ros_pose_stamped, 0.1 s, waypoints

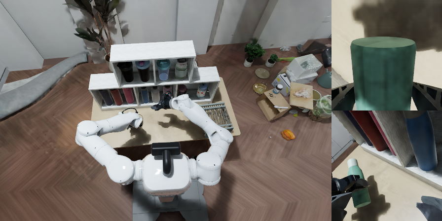R 503 57 230, 33 74 -58, 66 -62 -42, 79. L 468 257 74, 43 22 -88, -81 52 -27, 50. Camera -185 7 1361, 50 -2 -87, -3 -100 0
right_pose: {position: {x: 0.5033, y: 0.0568, z: 0.2299}, orientation: {x: -0.849, y: -0.264, z: -0.302, w: 0.343}}
right_gripper: {position: 0.0785}
left_pose: {position: {x: 0.4683, y: 0.2575, z: 0.0736}, orientation: {x: -0.492, y: 0.834, z: -0.013, w: 0.248}}
left_gripper: {position: 0.0504}

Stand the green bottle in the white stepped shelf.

right_pose: {position: {x: 0.5027, y: 0.0571, z: 0.2298}, orientation: {x: -0.849, y: -0.264, z: -0.302, w: 0.344}}
right_gripper: {position: 0.0788}
left_pose: {position: {x: 0.4944, y: 0.1633, z: 0.1182}, orientation: {x: -0.210, y: 0.885, z: -0.064, w: 0.410}}
left_gripper: {position: 0.0091}
